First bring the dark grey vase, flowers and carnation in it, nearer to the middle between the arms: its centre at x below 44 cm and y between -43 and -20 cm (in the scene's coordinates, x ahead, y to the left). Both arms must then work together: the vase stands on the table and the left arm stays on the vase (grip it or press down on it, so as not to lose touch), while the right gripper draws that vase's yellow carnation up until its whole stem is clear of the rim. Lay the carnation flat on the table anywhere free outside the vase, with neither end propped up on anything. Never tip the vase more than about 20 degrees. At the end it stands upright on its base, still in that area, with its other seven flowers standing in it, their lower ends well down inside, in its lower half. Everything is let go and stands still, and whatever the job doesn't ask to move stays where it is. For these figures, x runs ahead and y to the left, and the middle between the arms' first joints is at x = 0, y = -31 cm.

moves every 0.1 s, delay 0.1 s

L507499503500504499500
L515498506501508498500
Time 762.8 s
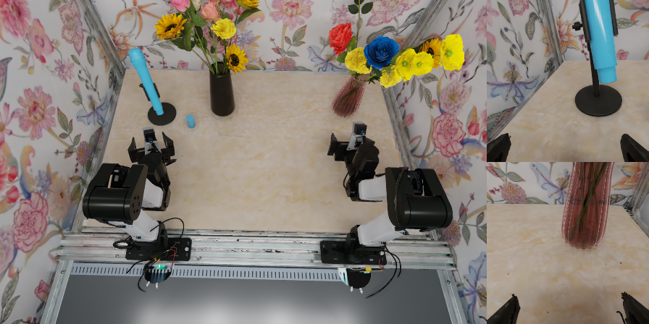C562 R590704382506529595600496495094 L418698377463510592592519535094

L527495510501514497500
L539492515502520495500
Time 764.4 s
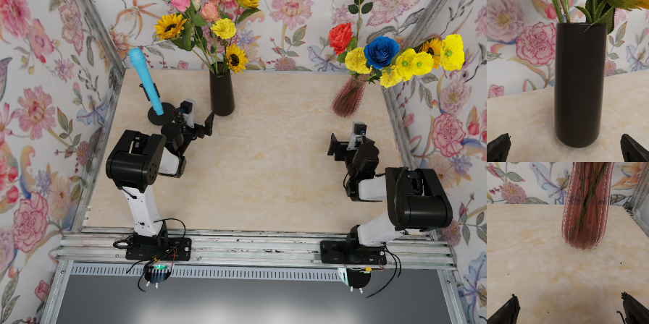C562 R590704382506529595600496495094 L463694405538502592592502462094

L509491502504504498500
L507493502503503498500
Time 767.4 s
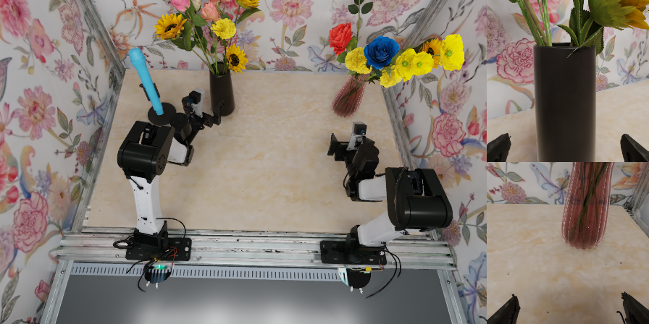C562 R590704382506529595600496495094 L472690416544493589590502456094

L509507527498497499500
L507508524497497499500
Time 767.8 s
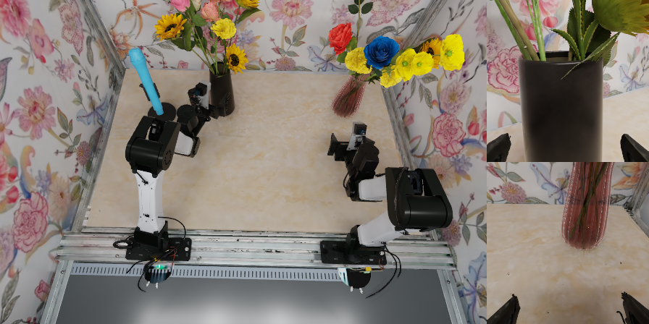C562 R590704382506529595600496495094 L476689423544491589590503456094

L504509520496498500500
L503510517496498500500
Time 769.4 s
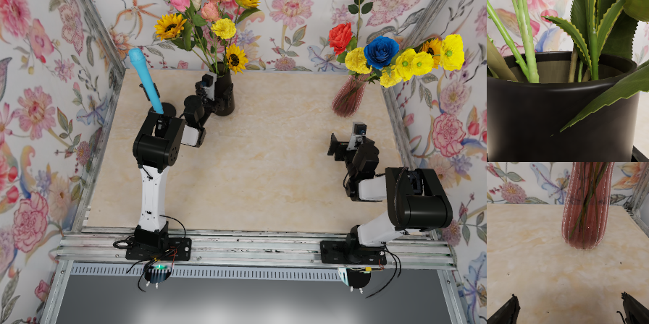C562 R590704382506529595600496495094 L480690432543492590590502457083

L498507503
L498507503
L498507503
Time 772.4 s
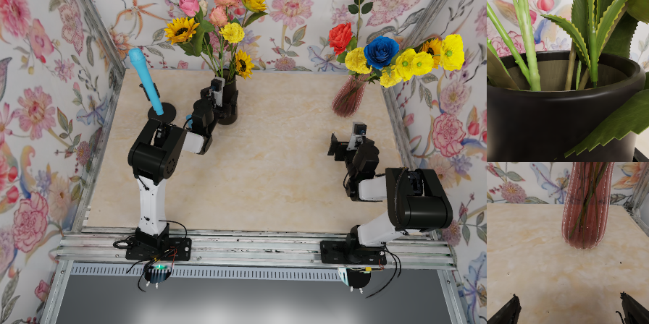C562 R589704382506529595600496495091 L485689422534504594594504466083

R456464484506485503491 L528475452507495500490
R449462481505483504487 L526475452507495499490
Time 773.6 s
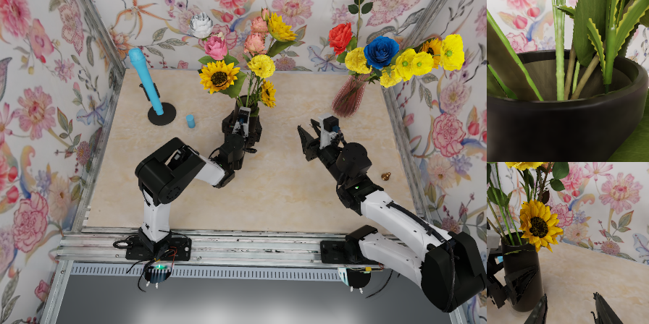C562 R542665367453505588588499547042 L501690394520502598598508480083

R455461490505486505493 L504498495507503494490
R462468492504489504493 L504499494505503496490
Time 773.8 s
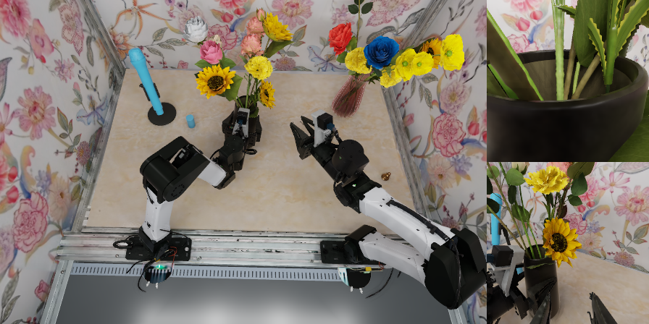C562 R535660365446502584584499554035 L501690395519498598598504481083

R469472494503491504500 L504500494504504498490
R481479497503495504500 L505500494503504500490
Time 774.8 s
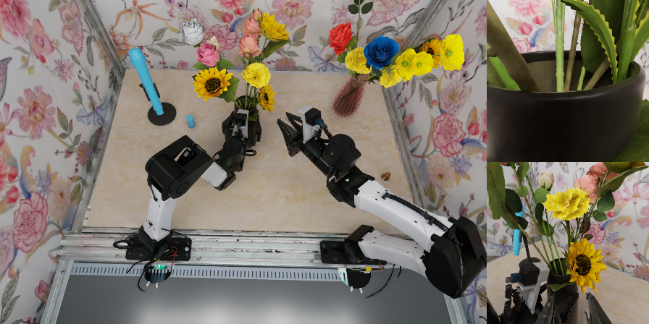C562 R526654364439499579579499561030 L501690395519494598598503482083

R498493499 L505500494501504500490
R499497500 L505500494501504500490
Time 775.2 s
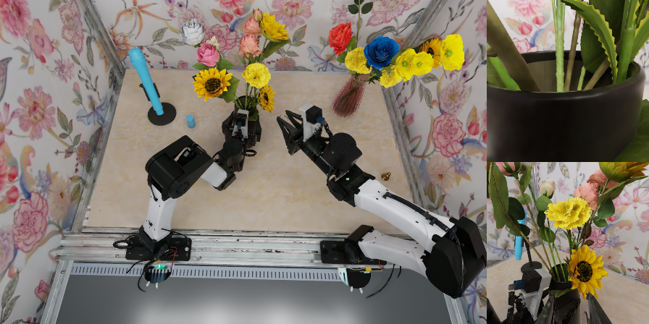C562 R525652364439497579579500561030 L501690395519494598598503481083

L504500495
L503500497
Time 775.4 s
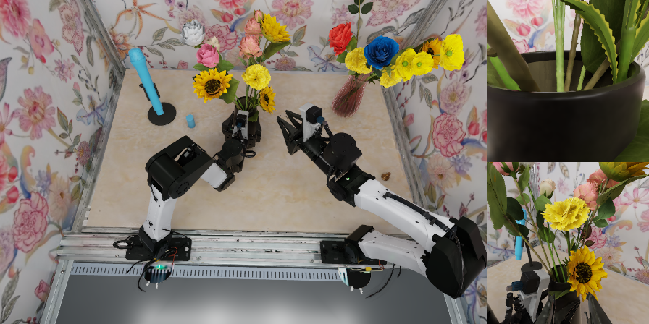C562 R525652364439497579579500561030 L501690394520493598598503480083

L503501498
L503501498
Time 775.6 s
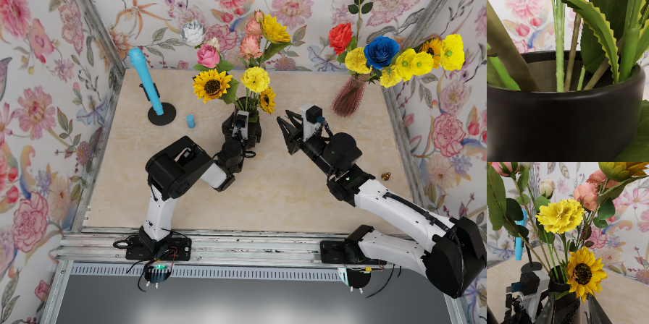C562 R525652364439497579579500561030 L501690394521493598598503479083

L503501498
L503501499
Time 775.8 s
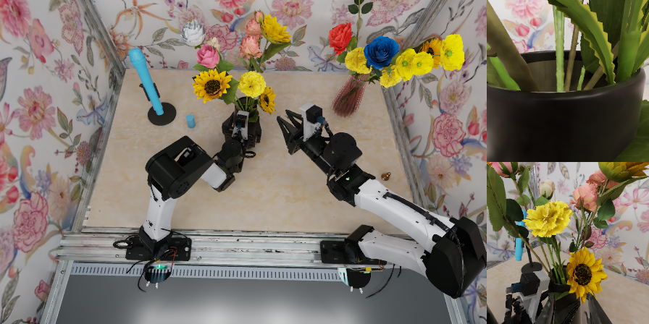C562 R525651364439497579579500561030 L501690394521493598598503479083

L503501499
L502501499
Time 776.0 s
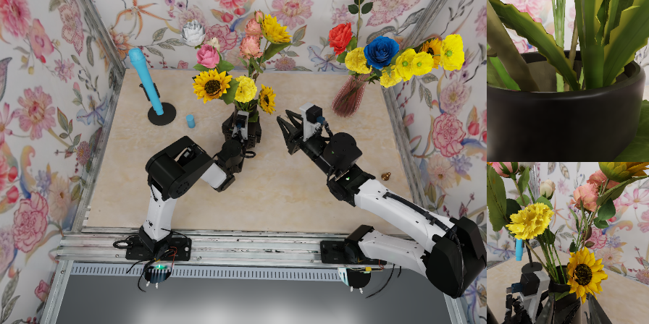C562 R525651364439497579579500562030 L501690394521493598598503479083

L502501499
L502501499
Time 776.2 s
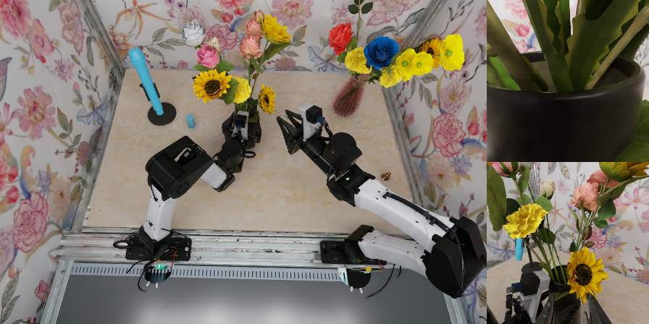C562 R525652364438497579579500562030 L501690394521493598598503479083

L502501499
L502501499
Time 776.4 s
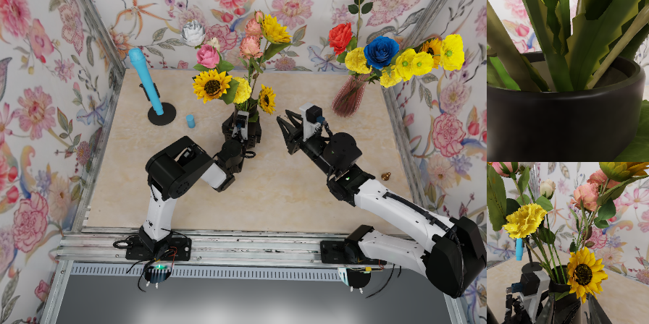C562 R525652364438497579579500562030 L502690394521493597598503479083

R494500502502498498500 L502501499
R487499505504496496500 L502501499
R477498508508493493500 L502501499
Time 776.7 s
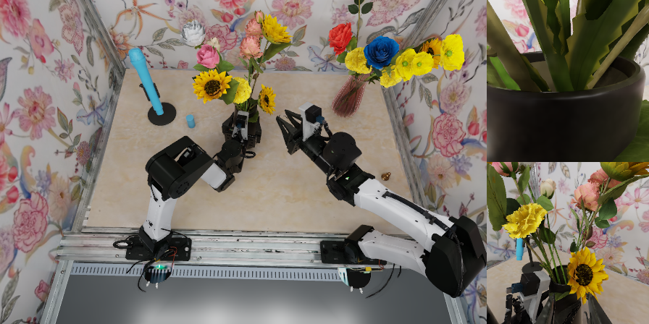C562 R524652364438498578578500562030 L502690394521493597598503479083

R470494510511491492500 L502501499
R465491510514489490500 L502501499
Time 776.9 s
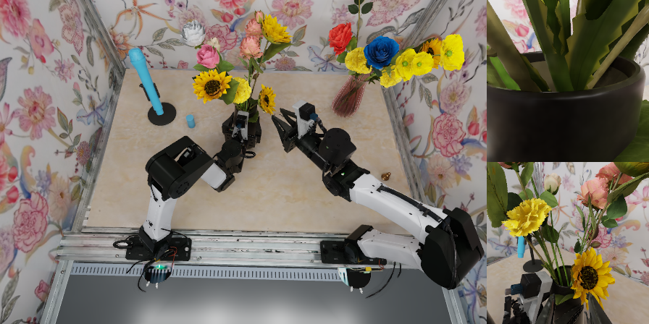C562 R521653367435499576576497565030 L502690394521493597598503479083

R462489509516488490500 L502501499
R460488508517487489500
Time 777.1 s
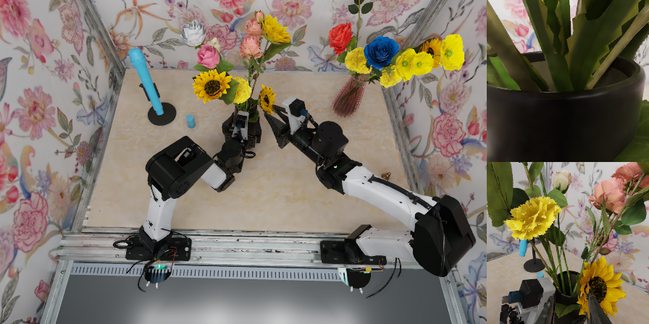C562 R515653370431499573572490568030 L502690393521493597598503479083

R460489508517487489500
R462491509515489491500
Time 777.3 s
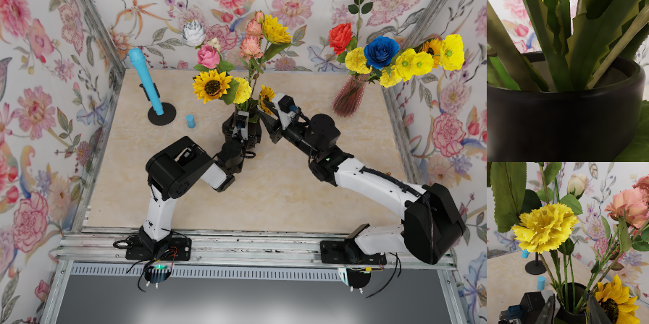C562 R509652372427499568567482572030 L502690393522493597598503479083

R467493509512492493500
R474496506509494495500
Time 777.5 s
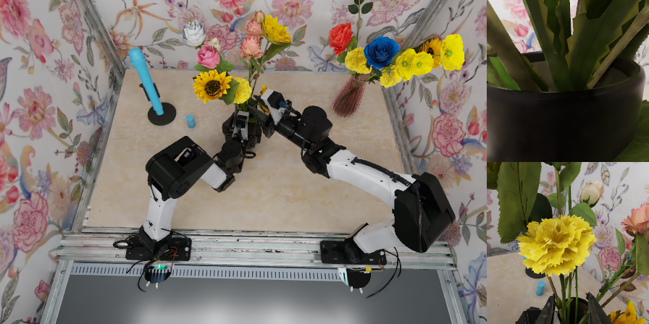C562 R503650375423498564562475574030 L502690393522493597598503479083

R480497506506497497500
R484498506505498498500
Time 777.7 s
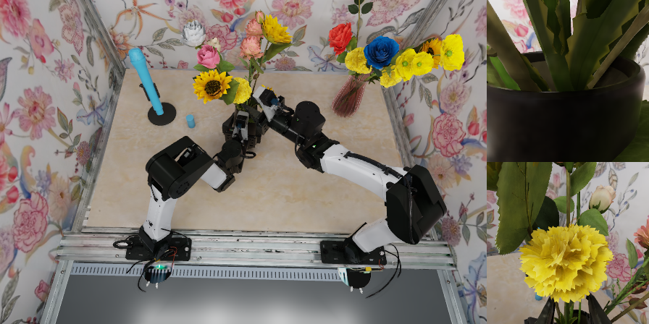C562 R499650376421498561559472575030 L502690393522493597598503478083

R485499506503499498500
R487500506503500498500
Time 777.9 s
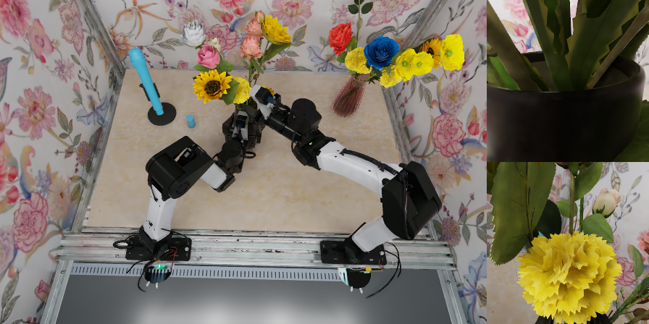C562 R496649378421497561559470575030 L502690393522493597598503478083

R491500503
R493502503
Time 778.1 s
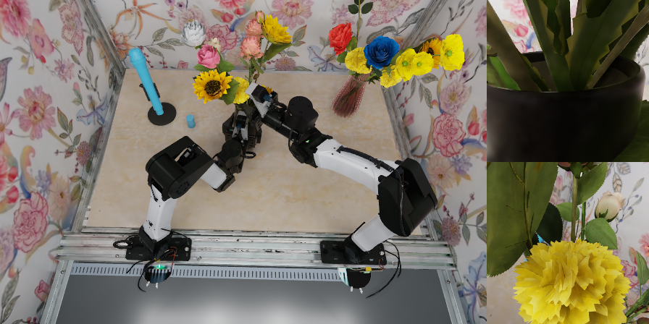C562 R494648379420497560558469576030 L502690393522493597598503478083

R494504504
R492504505
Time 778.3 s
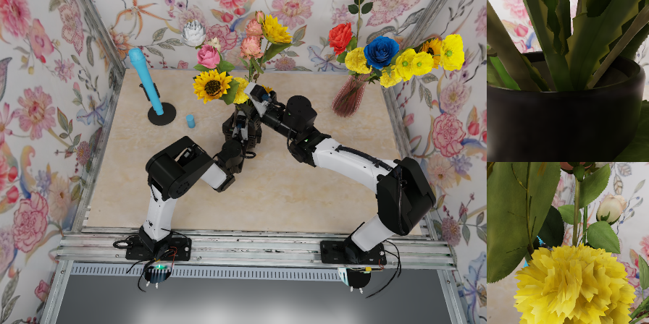C562 R494648379420496560558469576030 L502690393522493597598503478083

R491504506
R492504505
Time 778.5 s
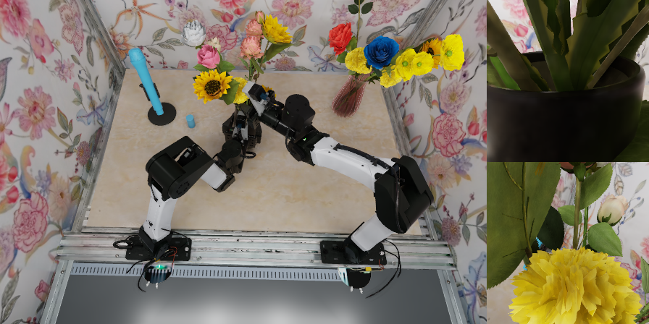C562 R492648380420496559557469576030 L502690393522493597598503478083

R495504503
R498506502
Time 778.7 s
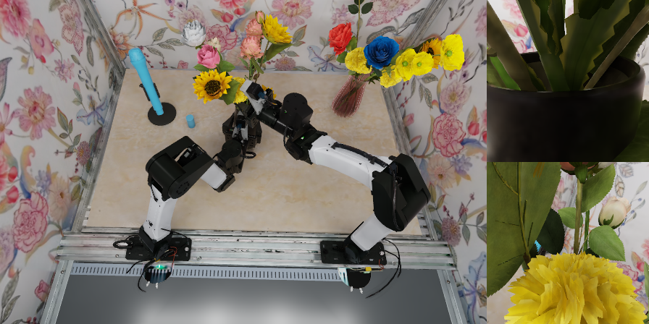C562 R491648380420496559557469576030 L502690393522493597598503478083

R499506501500501498470
R499506501500501498470
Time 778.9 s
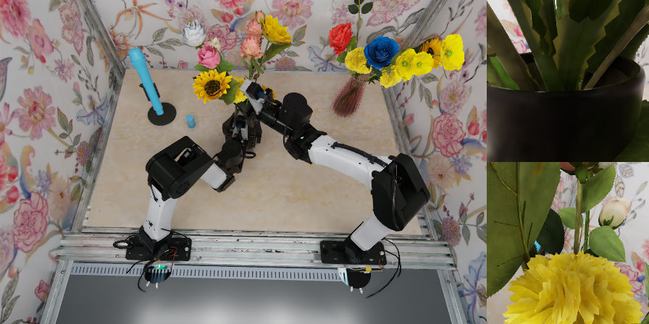C562 R491648380420496559557469576021 L502690393522493597598503478083

R499506501500501498489
R499506501
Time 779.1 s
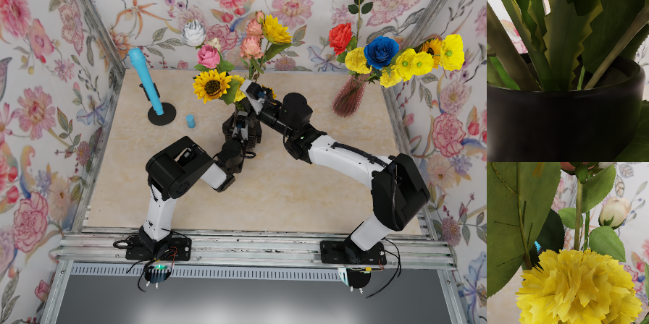C562 R491648380420496559557469576002 L502690393522493597598503478083

R499506501
R499506501
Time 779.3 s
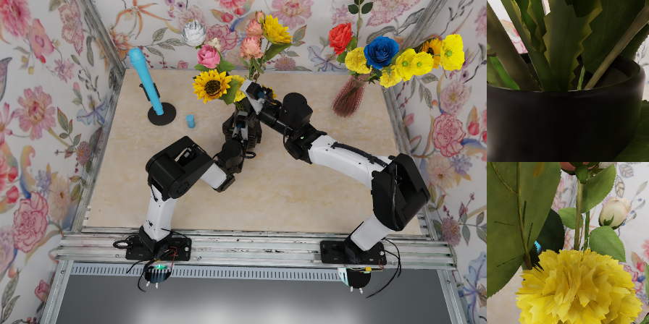C562 R491648380420496559557468576002 L502690393522493597598503478083

R499505501
R500505502
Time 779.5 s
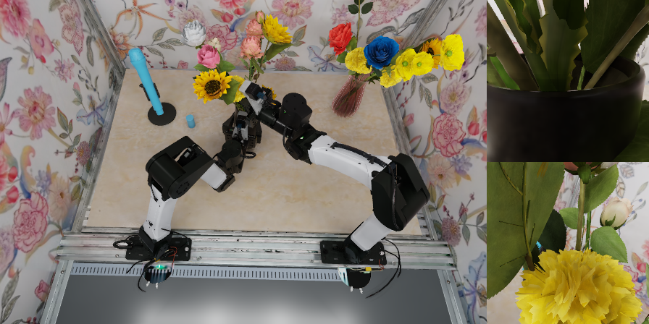C562 R491648380419496559557468576002 L502690393522493597598503478083

R500505502
R500505502
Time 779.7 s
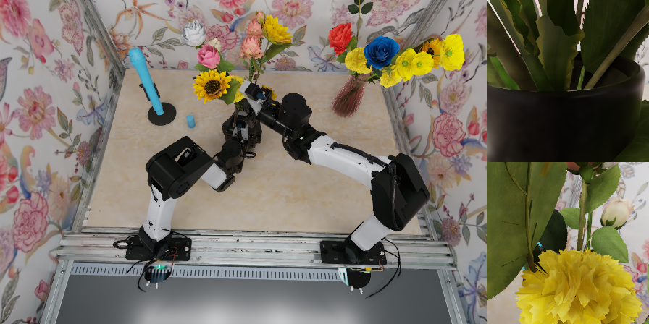C562 R491648380420496559557467575002 L502690393522493597598503478083

R500504502
R500504502
R501504502
R501504502
R500504502
R501504502
R501504502
R501504502
R501504502
R500504502
R500504502
R501504502
R501504501
R501504501
R501504501
R500504501
R501504501
R501504501
R500504501
R500504501
R500504501
R503495501498501501499
R506486501497501502499
R509474501497501504499
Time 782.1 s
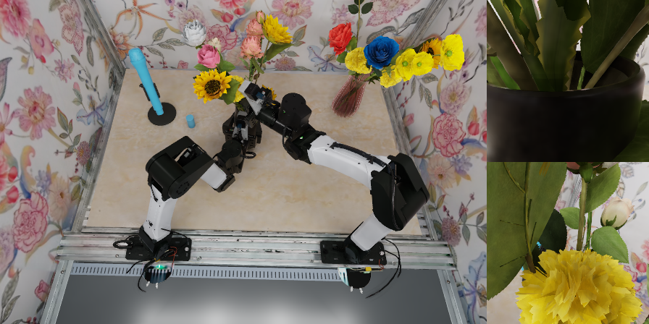C562 R491648381420497560557467575002 L502690393522493597597503478083

R513463500497501507499
R517449498497501510499
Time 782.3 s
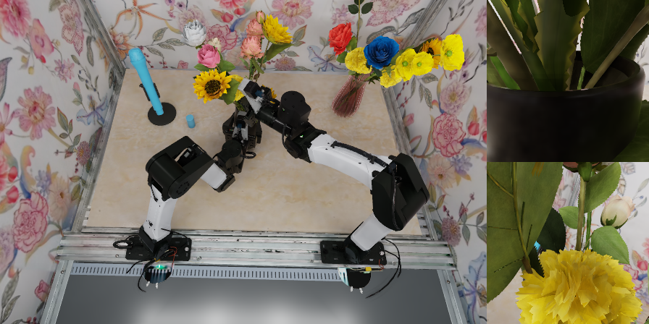C562 R491647381420499560557469576002 L502690393522493597597503478083

R521438497497501512499
R524430497497501513499
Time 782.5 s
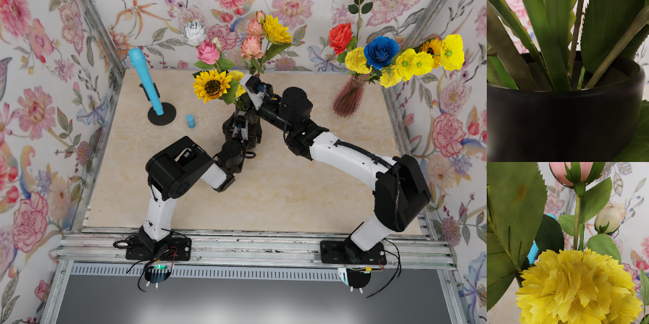C562 R492643382421498561559472576002 L502690393522493597597503478083

R526428496496501514499
R526430496494501513499
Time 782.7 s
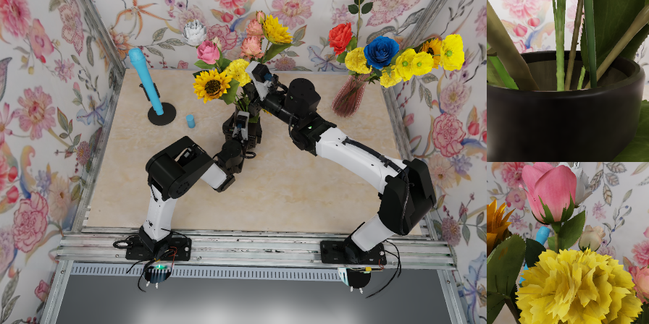C562 R495633382422494562561476575002 L502690393522493597597503478083

R526432496492501513499
R526432495492501513499
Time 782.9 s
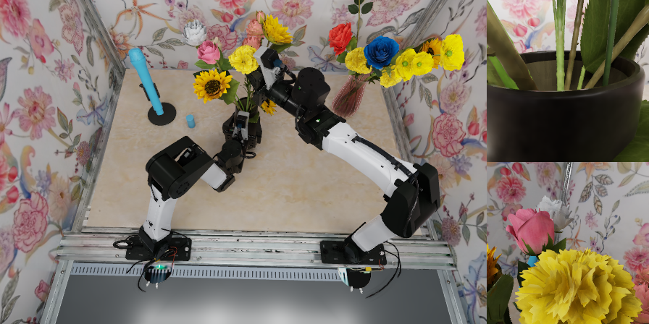C562 R498623383423491563564481575002 L502690393522493597597503478083

R527432494492501512499
R527433493492501511499
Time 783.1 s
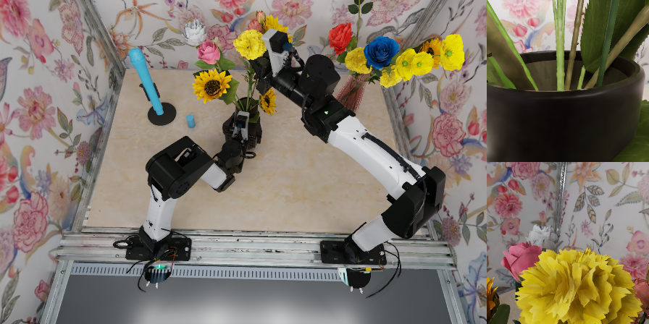C562 R500613383425488565566487574002 L502690393522493597597503478083

R526433492493500509499
R522442492493500507499
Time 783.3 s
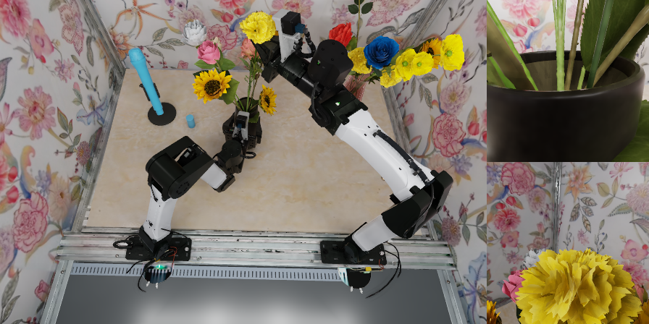C562 R504601383426485566567492574002 L502690393522493597597503478083

R517455495493499504499
R509478500492499501499
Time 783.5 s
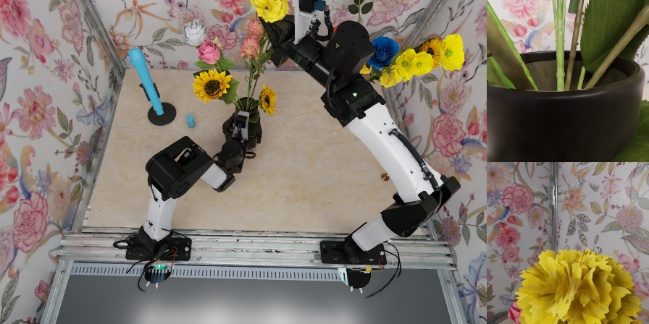C562 R508588380428480566568495573002 L502690393522493597597503478083

R505492504491499499499
R503502504492499499499
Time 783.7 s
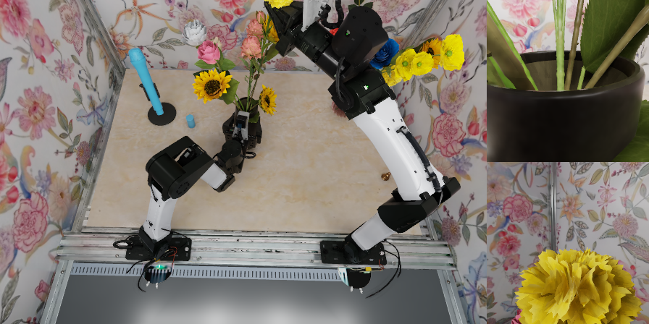C562 R509582380428480567568497573002 L502690393522493597597503478083

R503503502494499499499
R503502499497499500499
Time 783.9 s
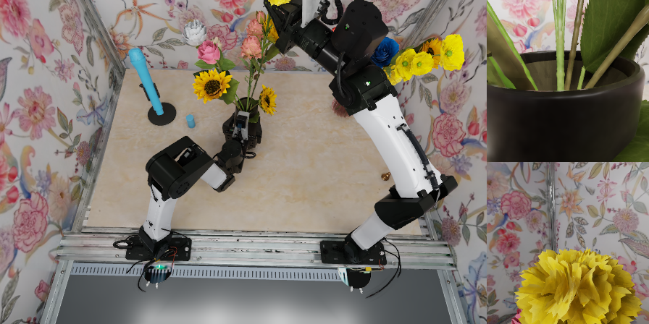C562 R509583381428483567568499573002 L502690393522493597597503478083

R504498498
R504496498
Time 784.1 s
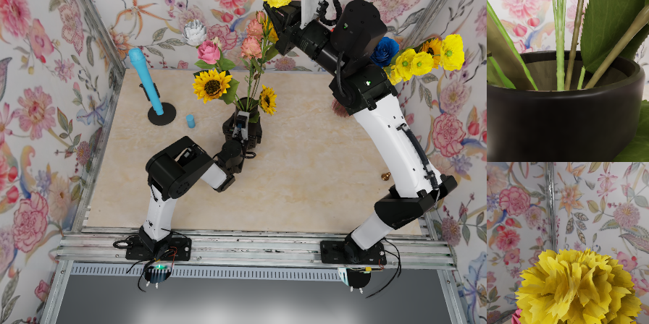C562 R509584382428486568568500573002 L502690393522493597597503478083

R504495498
R504495498
R504495498
R504495498
R504495498
R504495498
R504495498
R504495497
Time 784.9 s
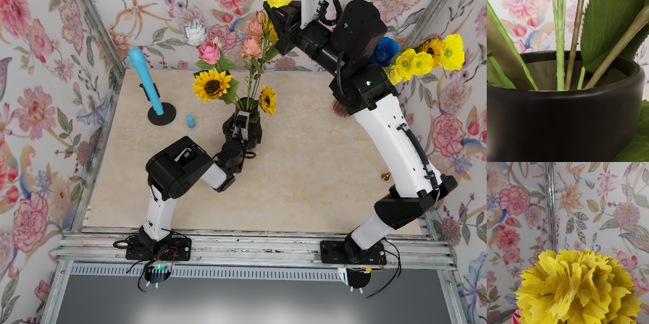C562 R509584382428486568568500573002 L502690393522493597597503478083

R503495497
R502495497
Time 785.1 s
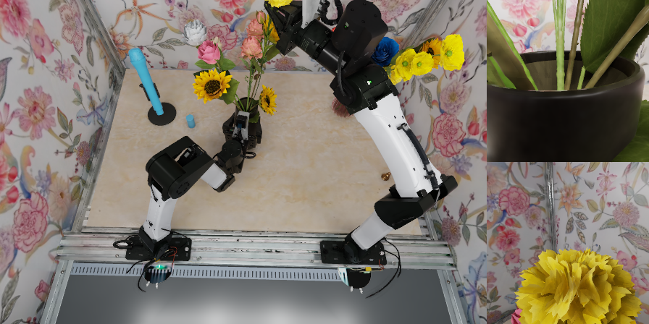C562 R509584382428486568568501573002 L502690393522493597597503478083

R502496497
R502495497
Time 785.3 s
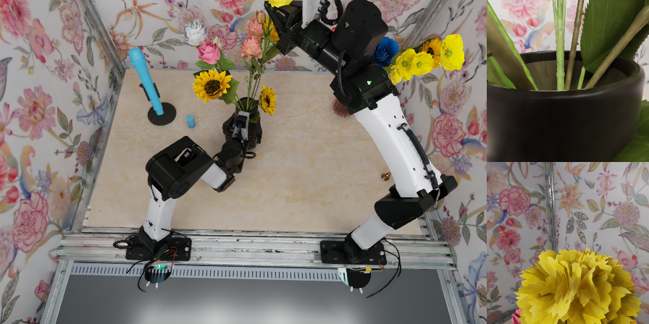C562 R509584382428486567568501573002 L502690393522493597597503478083

R502495497
R502495497
R502495497
R502495497
R502495497
R502496497
R502495497
R502495497
R504490486499500499499
R507485475498500497499
R513481457494500493499
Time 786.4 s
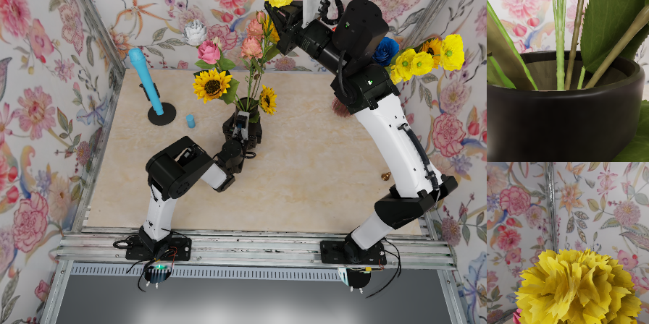C562 R510583381427487567568501573002 L502690393522493597597503478083

R517483444490499488499
R522509447486500483499
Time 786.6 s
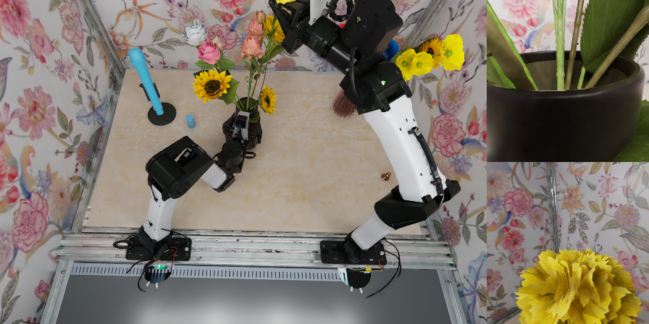C562 R512578375427488567567502574002 L502690393523493597597503478083

R526540460483501478499
R522583487478502473499
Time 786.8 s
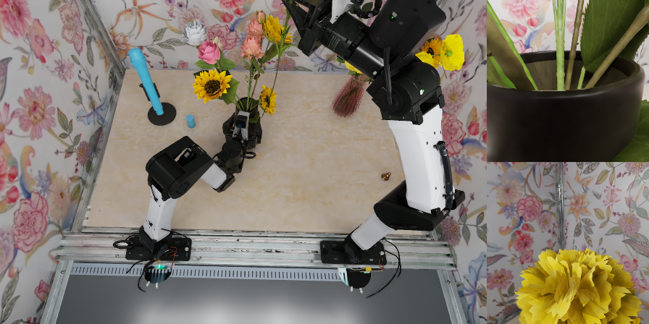C562 R516571363425491566566501575002 L502690393523493597597503478083

R519597501477501473499
R521596505480501475499
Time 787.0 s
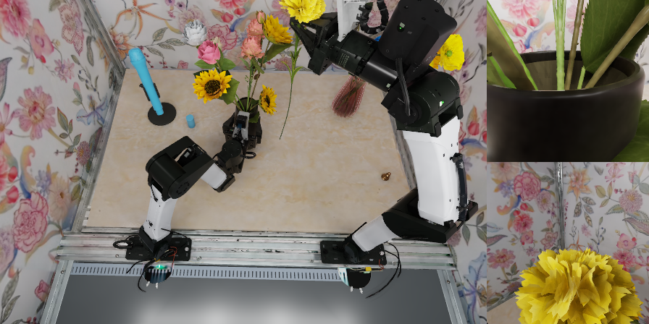C562 R520582360426507567567501574002 L502690393523493597597503478083

R523583501484499479499
R524573495487497482499
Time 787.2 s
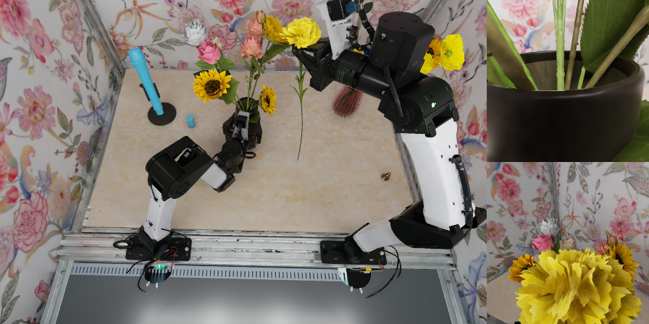C562 R524598363430525567569503572002 L502690393523493597597503478083

R525567492489496483499
R524566491489495484499
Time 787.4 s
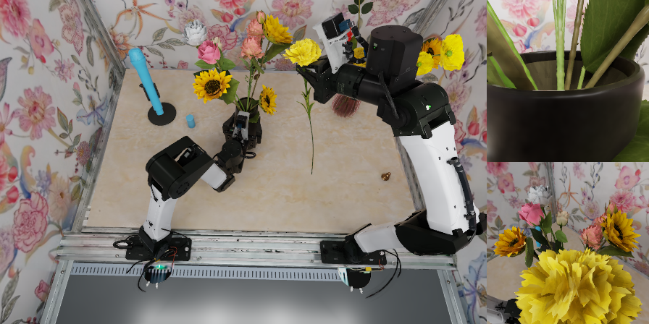C562 R529610363433537564570503571002 L502690393523493597597503478083

R523568492489495483499
R522570493488495483499
